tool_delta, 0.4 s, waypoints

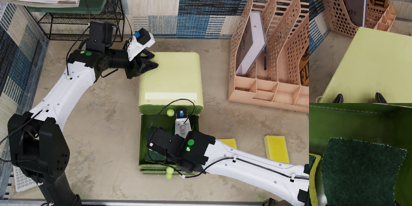R 87 736 205, 9 90 44, 99 -11 3, 55. L -13 619 444, 87 43 24, 28 -2 -96, 35. Camera 858, -1 90 43, 100 1 0

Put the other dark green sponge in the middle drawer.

R491496523502501501517 L471501507500491491501
